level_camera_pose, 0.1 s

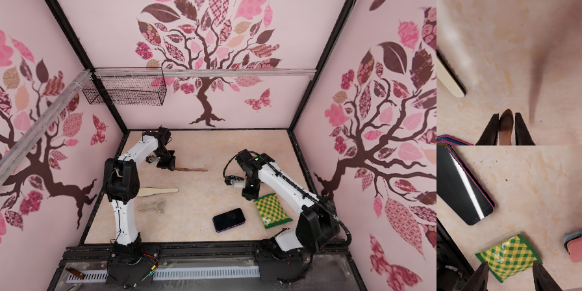R 144 757 343, 0 100 0, 24 0 97, 46. L -245 814 515, 20 98 -3, 15 0 99, 15. Camera 893, 0 77 64, 100 0 0
R536689336500600500524500597046 L439704379520598497515500599015

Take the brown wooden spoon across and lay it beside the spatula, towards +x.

L427704381519598497511501599000
